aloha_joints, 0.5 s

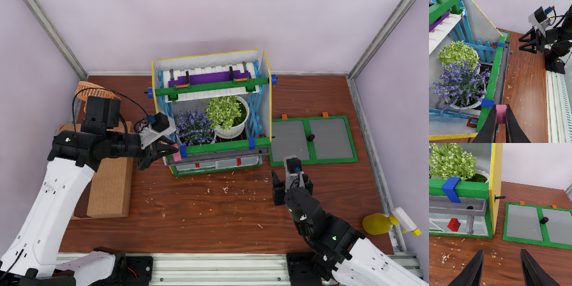R joints 45 42 24 -15 33 16, 246 -188 160, 88 11 -46, 15 -99 6, 50. L joints -11 78 79 -59 50 47, 276 115 282, 16 -82 -55, -97 -24 7, 12. Camera 9 11 875, 42 0 -91, -2 -100 -1
[-0.197, 1.366, 1.380, -1.029, 0.873, 0.819, 0.12, 0.778, 0.736, 0.427, -0.268, 0.583, 0.279, 0.54]

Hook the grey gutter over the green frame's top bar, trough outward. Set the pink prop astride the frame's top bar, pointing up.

[-0.402, 1.545, 1.548, -0.842, 0.762, 0.675, 0.00, 0.390, 0.966, 0.579, -0.334, 0.316, 0.132, 0.54]
